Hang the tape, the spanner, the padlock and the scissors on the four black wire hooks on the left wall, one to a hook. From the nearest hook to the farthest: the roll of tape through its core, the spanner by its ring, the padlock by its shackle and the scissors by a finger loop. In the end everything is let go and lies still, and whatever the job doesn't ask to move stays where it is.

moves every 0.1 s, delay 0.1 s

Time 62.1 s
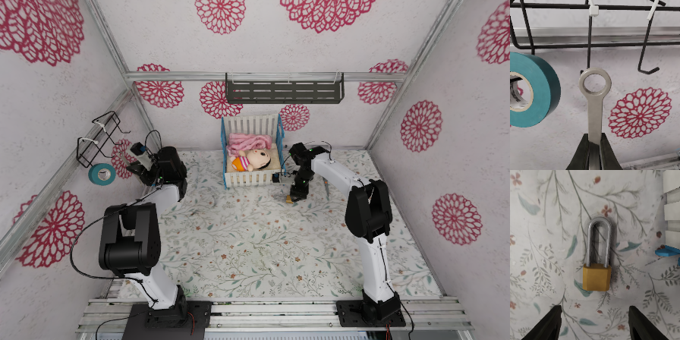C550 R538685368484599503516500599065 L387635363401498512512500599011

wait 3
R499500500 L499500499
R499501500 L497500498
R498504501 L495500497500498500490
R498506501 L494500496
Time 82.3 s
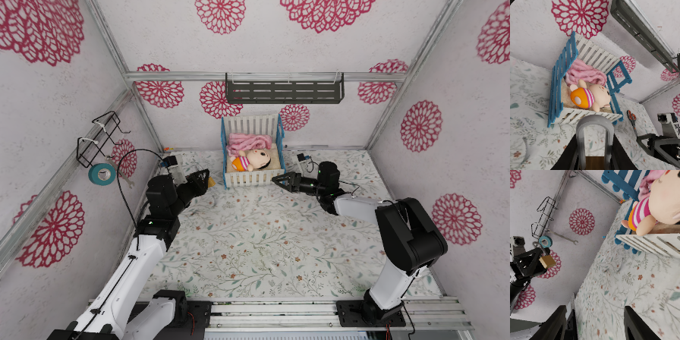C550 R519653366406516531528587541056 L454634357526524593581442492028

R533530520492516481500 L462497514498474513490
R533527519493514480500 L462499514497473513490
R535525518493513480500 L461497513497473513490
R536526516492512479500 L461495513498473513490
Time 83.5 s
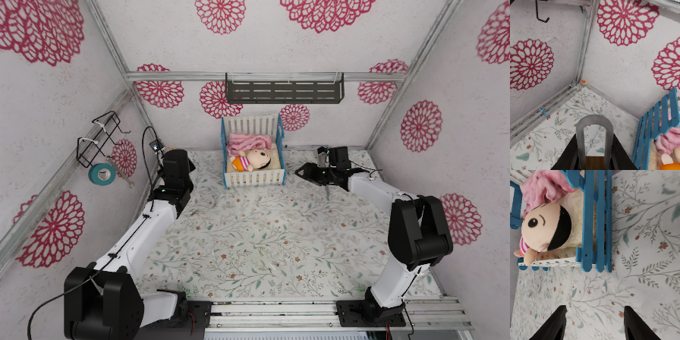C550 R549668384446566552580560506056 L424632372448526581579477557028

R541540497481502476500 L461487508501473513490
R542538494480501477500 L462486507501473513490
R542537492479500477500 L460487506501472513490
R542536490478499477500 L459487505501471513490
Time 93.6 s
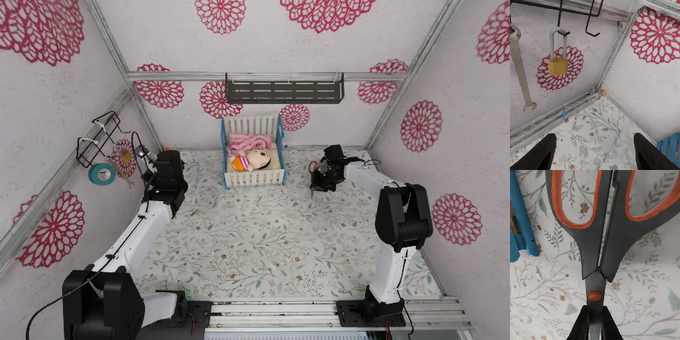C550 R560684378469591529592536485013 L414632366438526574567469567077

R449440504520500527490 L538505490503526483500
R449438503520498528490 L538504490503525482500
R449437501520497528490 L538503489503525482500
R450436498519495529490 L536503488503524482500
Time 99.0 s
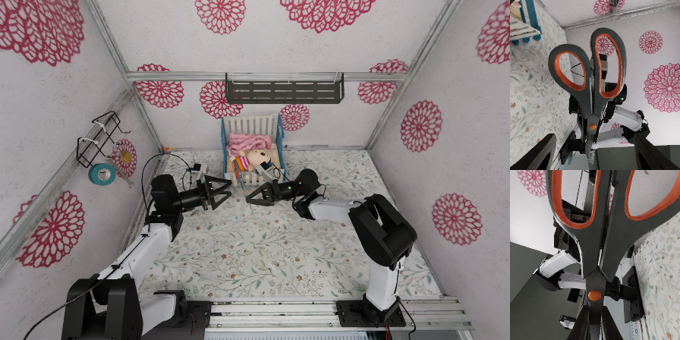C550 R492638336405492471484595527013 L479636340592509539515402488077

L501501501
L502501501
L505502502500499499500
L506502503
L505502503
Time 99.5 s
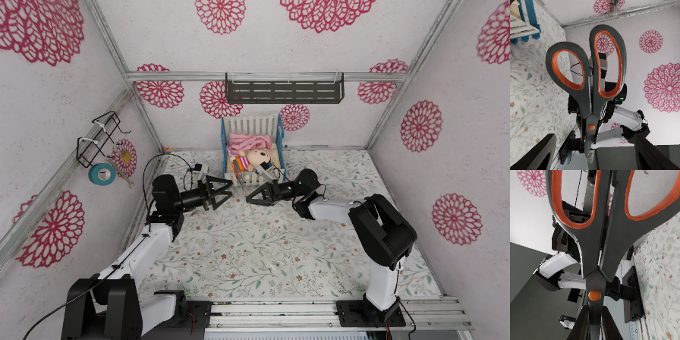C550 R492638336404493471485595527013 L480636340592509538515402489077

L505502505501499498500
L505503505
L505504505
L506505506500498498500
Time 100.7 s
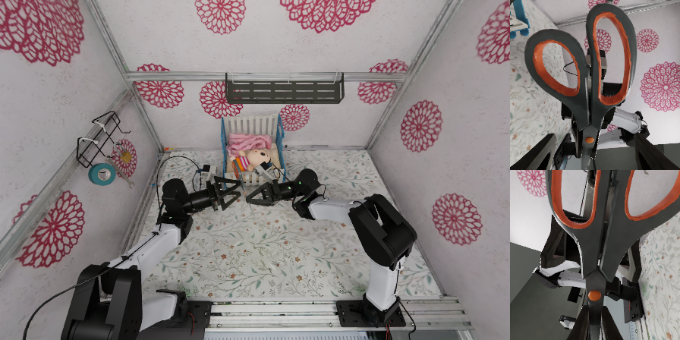C550 R492638336404493471485595527013 L487637340593505538510401488077

L505504508
L506502509
L506501509
L506501510
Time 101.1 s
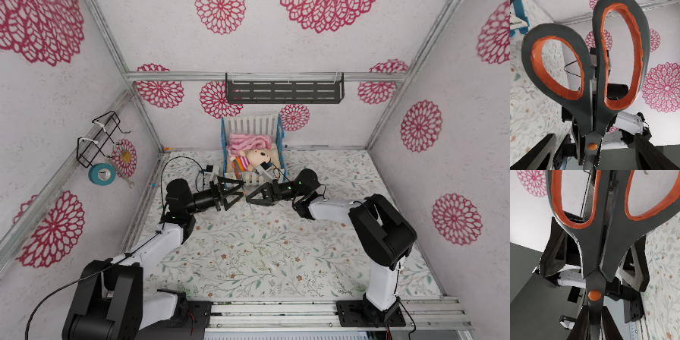C550 R492638336404492472485595527013 L490638341593505537510401489077

L506499511
L505497510502498499500
L504495510502498499500
L502494510503498499500
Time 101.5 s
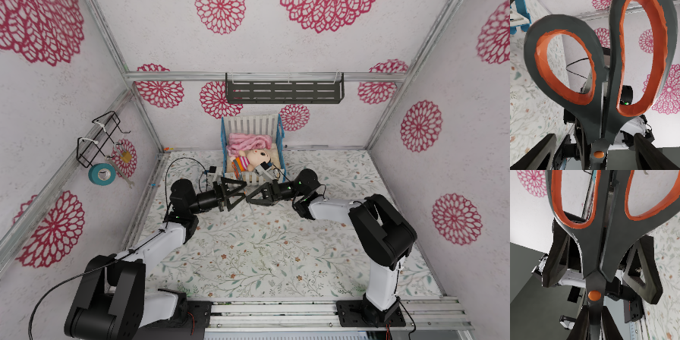C550 R492638336404492472485595527013 L491639341593506537511401490077

L502494509503498499500
L501494509503498499500
L501494508503498499500
L500494508503499499500
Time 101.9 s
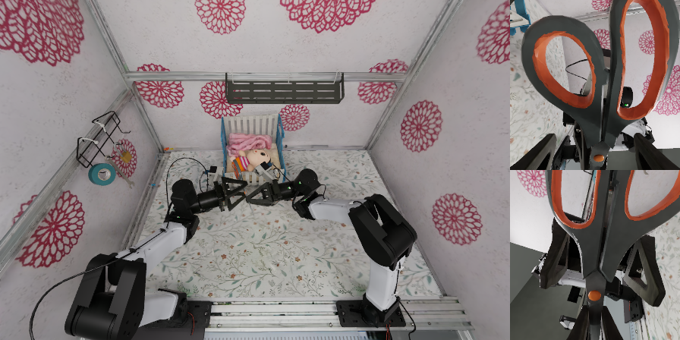C550 R492638336404492472485595527013 L492639342592506538510401490077

L500494508503499500500
L500495506
L500496504
L500499502
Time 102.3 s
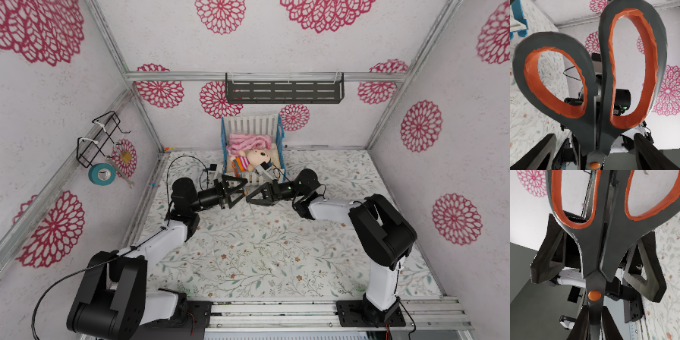C550 R492638336404492472485595527013 L492638343592505539510401489077

hold
hold
hold
hold
hold
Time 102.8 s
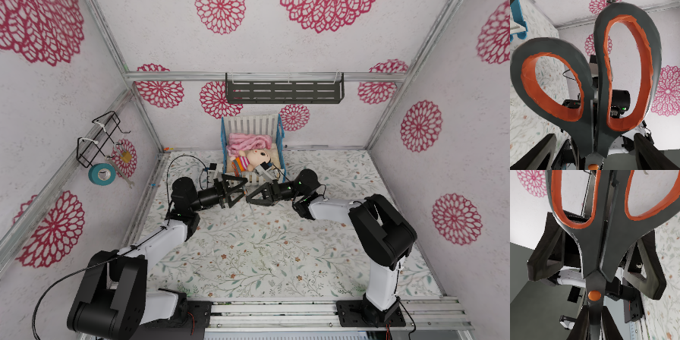C550 R492638336404493472485595526013 L492638344592504539510401488077

hold
L500501500500500500460
L500501500499500500460
L500500500499500500460
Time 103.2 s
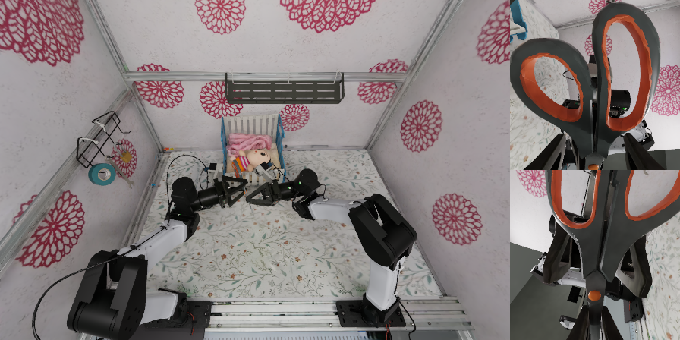C550 R492638336404493472485595526013 L492638344592505539510401488048

L500500500500500500462
L500500500500500500471
L500500500500500500471
L500500500500500500471
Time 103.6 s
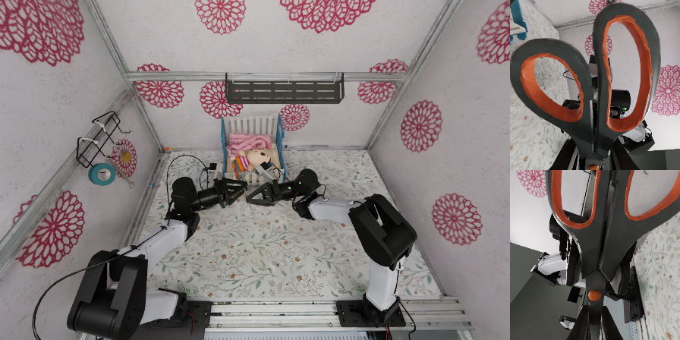C550 R492638336404493472485595527013 L492638344592504539510401488030

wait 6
R500500500500500500540
R500500500500500500540
R500500500500500500534
R500500500500500500507
hold
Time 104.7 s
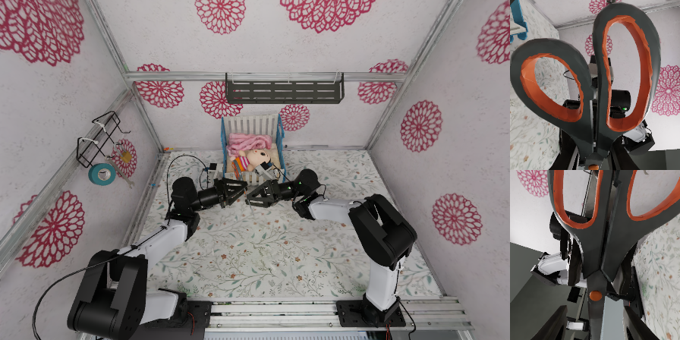C550 R492638336404492472485595527056 L492638344592505539510401488030

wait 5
R501500501 L496500498
R502500501 L492500497
R503501501 L484500498501497502490
R504501500 L477500499502494504490
R505501500 L471499501504490508490
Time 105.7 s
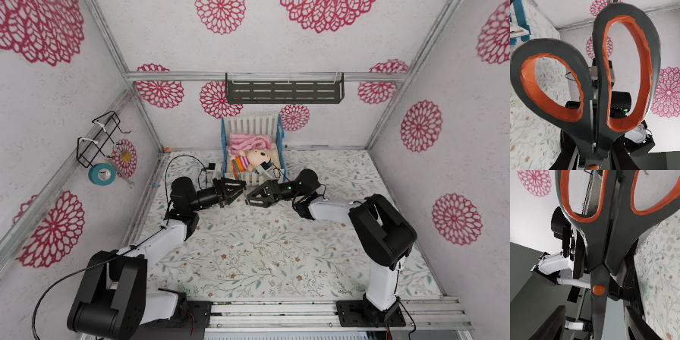C550 R492638336404492472484595527057 L490638345591505542511401488030

R506501501 L470500503506488511490
R508501502 L470503508506485513490
R509501501 L470504514506482515490
R510502500 L469503517506481517490
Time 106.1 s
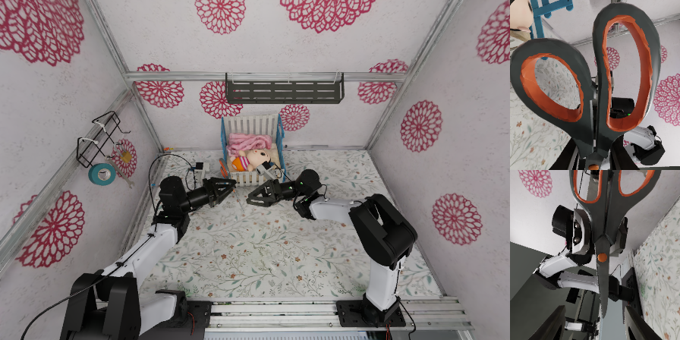C550 R494638337404492472484595528057 L481638346584511553522404485030

R510502500 L468500518507480518490
R511501500 L467499518507480518490
R511501500498499499500 L466500518506480519490
R512501499 L466500518506479519490
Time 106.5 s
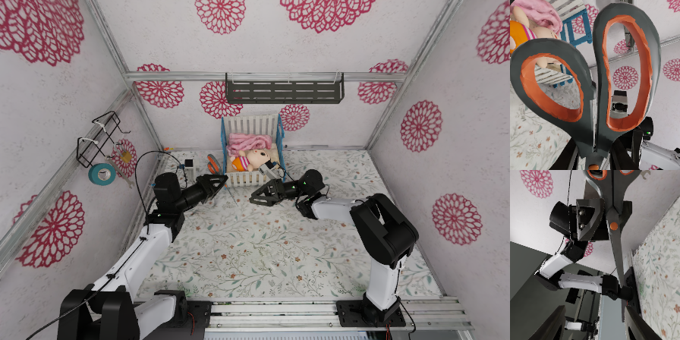C550 R496639338404492473484595528057 L473639352570521568540410486030

R513500499498500499500 L465498518506479519490
R514498499 L465497516506479519490
R515496499499500499500 L465495516506480520490
R515494498500501500500 L465494516506480520490
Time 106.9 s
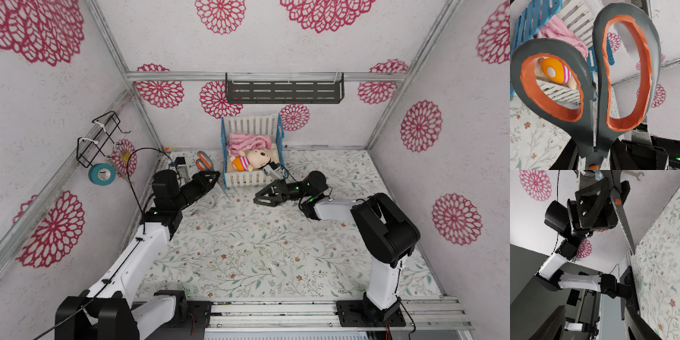C550 R499641339404492475485595527057 L466640357554528579556418491030

R516492497 L465492516506480520490
R516492497501501500500 L466493516505480520490
R516492498501502500500 L465494517504480521490
R516493497501502500500 L467495517503480521490
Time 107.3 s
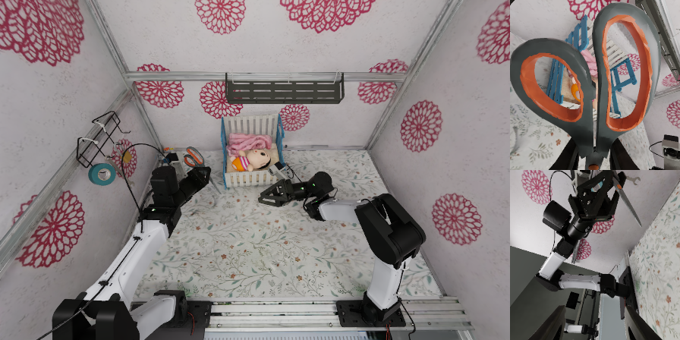C550 R504641339403492478486595527057 L455639363529533590573432502030

R515494497501502500500 L467498517502480521490
R515495498501503500500 L467499516501480521490
R515495498501503500500 L466498516501480521490
R515493498502504500500 L465496516501479521490
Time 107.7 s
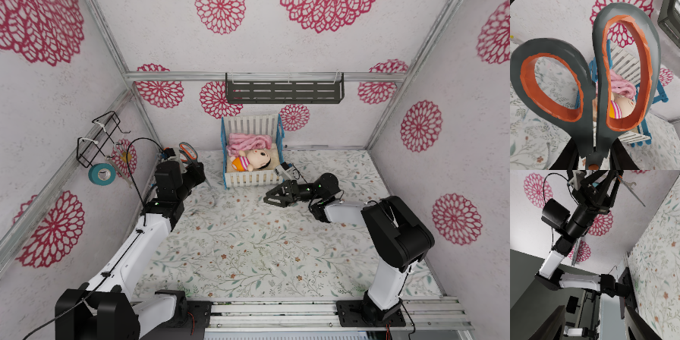C550 R508641339402493482488596526057 L446640368505536593584448515030

R515493498502504501500 L465494515501479520490
R515494499502505500500 L465493515500479520490
R514495500501505500500 L465492515500479520490
R514495501501506500500 L466492515500479521490
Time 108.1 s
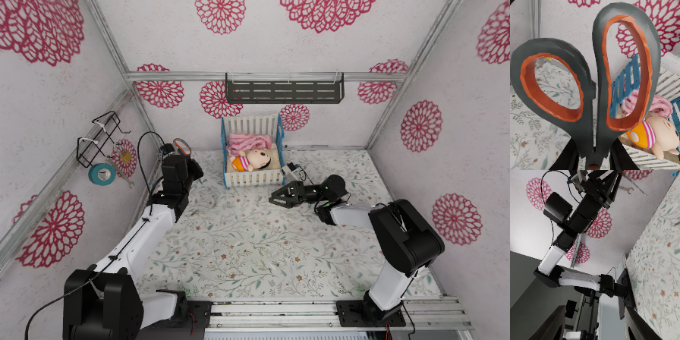C550 R512640339401493485489595528057 L438640373484536592588463530030

R514495501501506500500 L466493513499479521490
R514497501500506500500 L466492513499479520490
R514497502500506500500 L466489513500479520490
R513497501499506500500 L466486513501479520490
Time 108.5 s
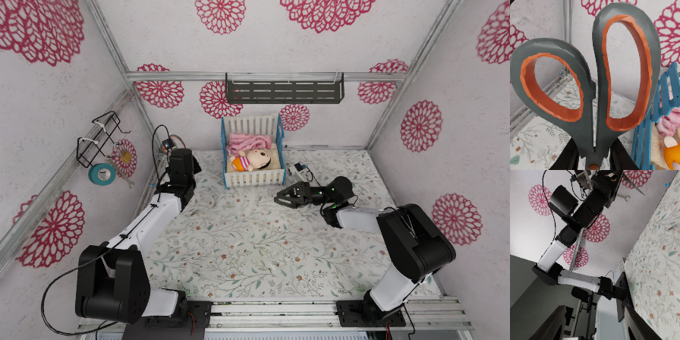C550 R517640339401493491490595530057 L428641379458534584586486549030

R513497501500505500500 L466487513500479519490
R512497501500505500500 L467487512499479519490
R512497501500505500500 L466487512499479519490
R511497501500505500500 L465488511498478519490
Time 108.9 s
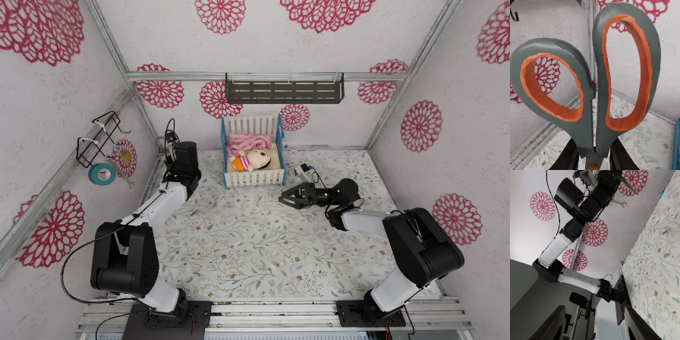C550 R521640339400493497492595530057 L420640384438527574577504563030

R510497501500504500500 L465489510497478519490
R509497501500504500500 L463490509496477518490
R509498500499503500500 L461490508496477518490
R508498500499503500500 L461490508496476517490
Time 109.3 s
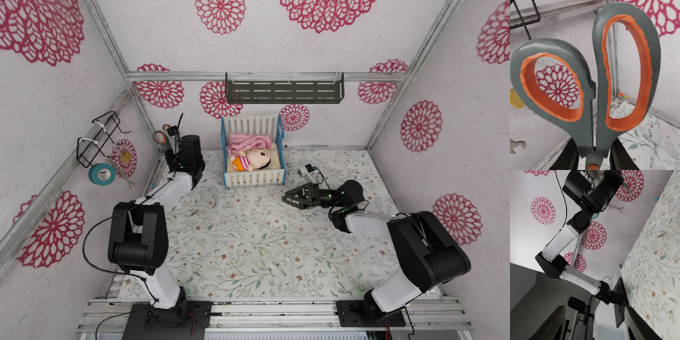C550 R524639339400492501493595531057 L412639390422517560563521575030

R507497500 L462491507495476517490
R506497500500503500500 L462492505495477516490
R506497500 L463493502495478514490
R505497500 L471493498496483510490
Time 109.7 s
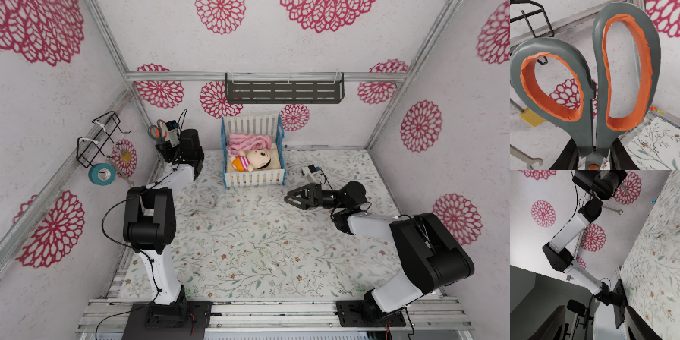C550 R525640339400492503494595531057 L402638395410506543542535584030

R504497500 L474492495498486507490
R503498500 L478493494499489505490
R503498499 L479494495501491504490
R503498499 L480498496500492503490
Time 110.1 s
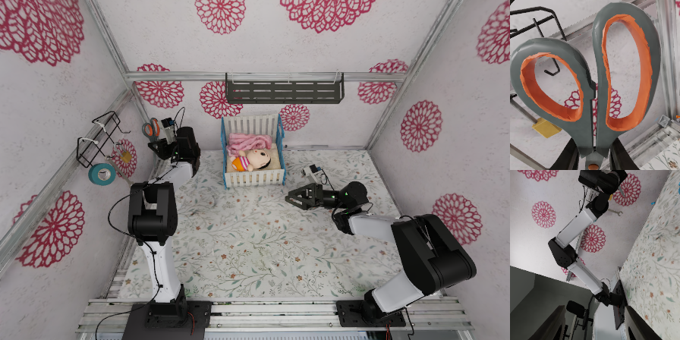C550 R526639339400492504494595531057 L395636395405500531528541587030

R503498499 L483501496500493502490
R503498500499501500500 L485501497500494501490
L486501497501495501490
L486501496501496500490
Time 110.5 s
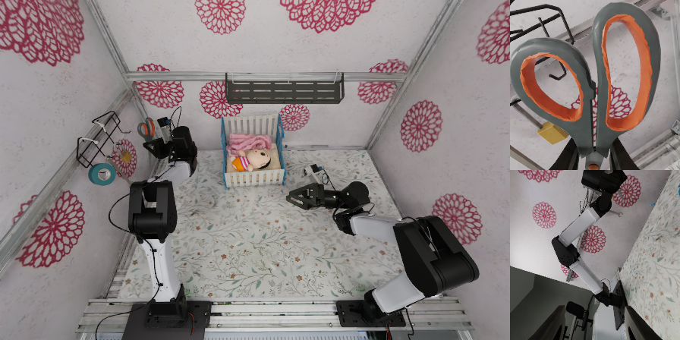C550 R527639339400492505494595531057 L391636394403498526523543588030

L486502496501496500490
L489503497
L492503498
L494504499
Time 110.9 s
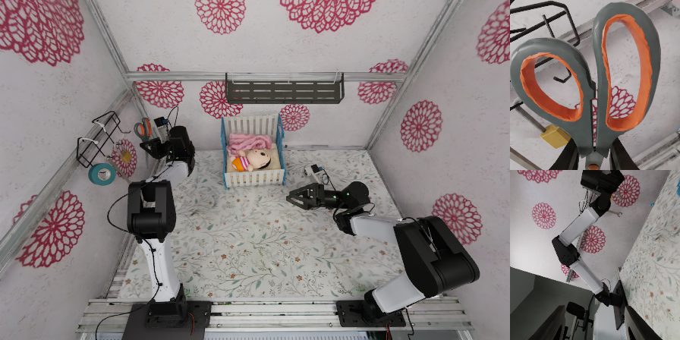C550 R527639339400493505494595530057 L389635393403497524520542588030

L495504500
L495504500
L495503500
L496502499
L498500499
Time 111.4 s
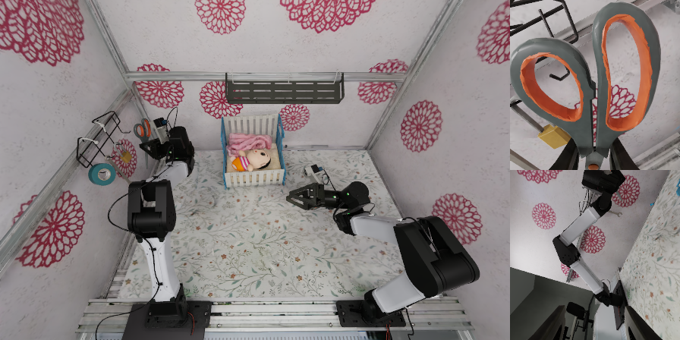C550 R527639339400493505494595530057 L388636393403497523519543588030

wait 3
L499499499
L497499499
L494499497500499500490
L492499496
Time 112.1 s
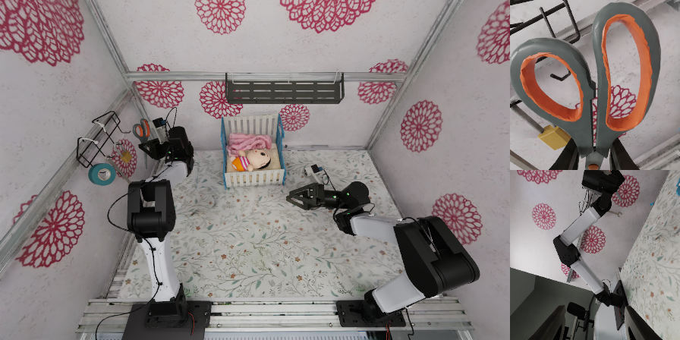C550 R527639339400492505494595530057 L387636393402497522519542589030

L491499496500498500490
L492499496
L492499496
L493499497500499500490
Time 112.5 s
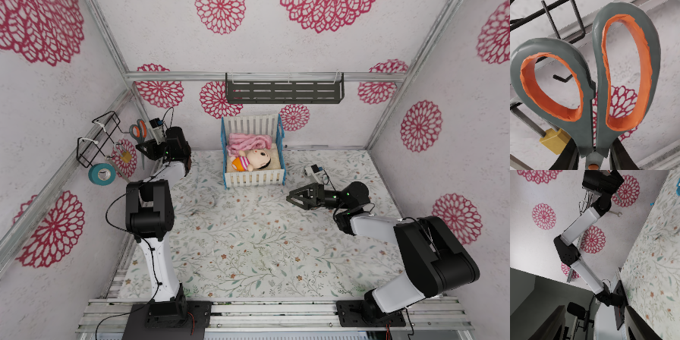C550 R527639339400492505494595530057 L385636392402497520517542589030

L492499497
L492500497500499500490
L493500497
L493501500
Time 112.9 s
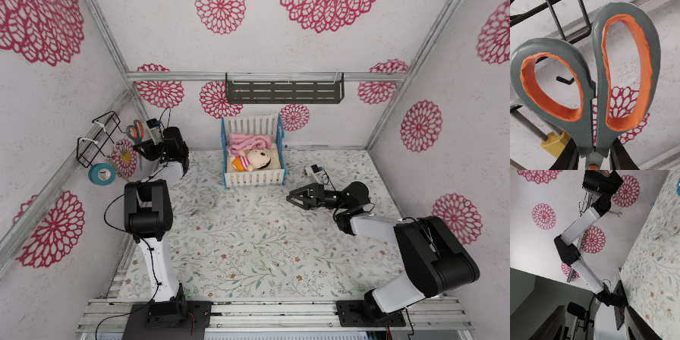C550 R527639339400492505494595530057 L382636391402497518515542590030

L493503502
L494504503
L494505504
L494506506
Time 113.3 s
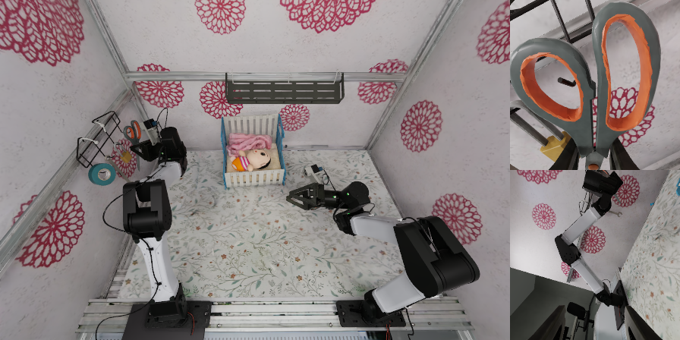C550 R527639339400492505494595530057 L380637390401497516514542590030

L495505506
L494505507
L494505506
L494504506
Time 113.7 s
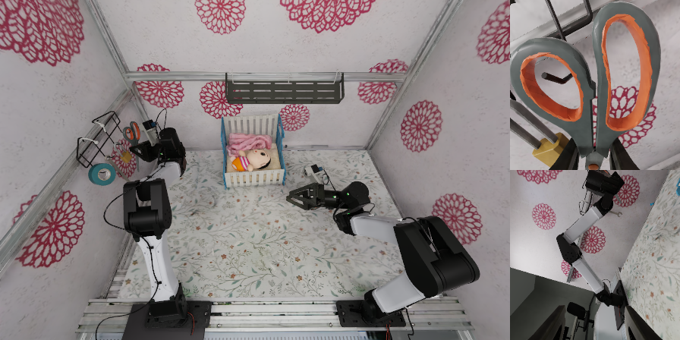C550 R527639339400492505494595530057 L378638391401497516513542590030

L494505506
L494506506
L494505506
L494505505
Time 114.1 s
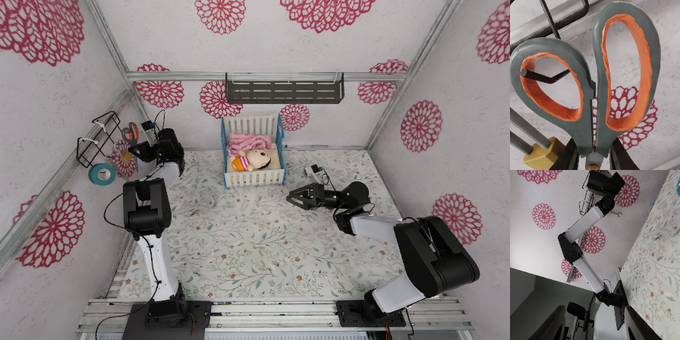C550 R527639339400492505494595530057 L376639391401497515513541590030

L495504505
L497503505
L498502505
L500502505
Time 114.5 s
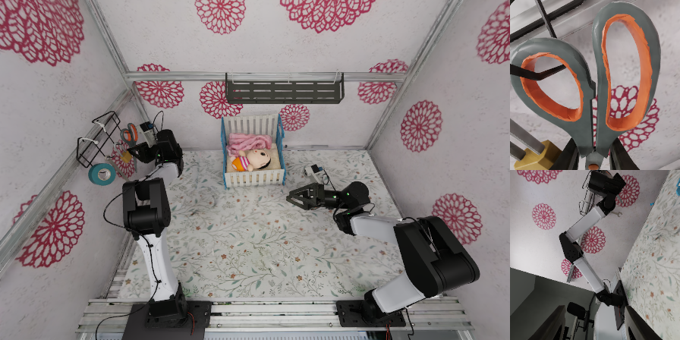C550 R527639339400492505494595530057 L375641391401497515513541590030

L500501504
L500501504
L500501504
L500501504
L500501502
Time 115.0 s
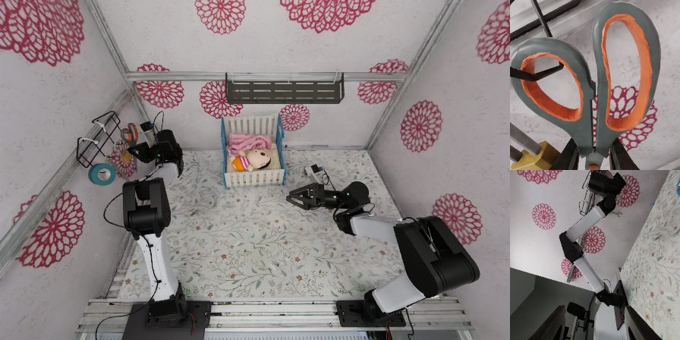C550 R527639339400492505494595530057 L375641392401497517514541590030

hold
hold
hold
hold
